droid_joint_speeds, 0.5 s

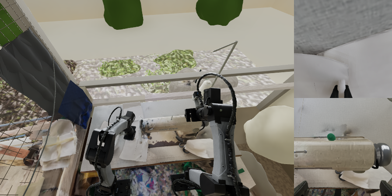R joints -12 76 99 -84 -6 -11, 274 -270 323, 48 0 -88, 0 -100 0, 93. L joints -18 109 66 -48 9 -92, 300 104 21, -6 -15 -99, 96 -28 -2, 8. Camera -49 1 902, 63 -3 -78, -8 -100 -3

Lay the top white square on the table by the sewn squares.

[0.00, 0.00, 0.00, 0.00, 0.00, 0.00, 0.00, 0.00, 0.01, 0.01, -0.01, 0.00, 0.00, 0.68]
